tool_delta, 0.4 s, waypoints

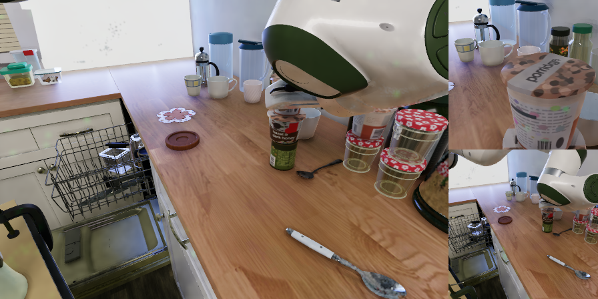R 161 191 491, -5 50 87, 100 0 6, 83. Camera 384, -1 51 86, 100 2 0

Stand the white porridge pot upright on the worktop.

R522496570500500500500
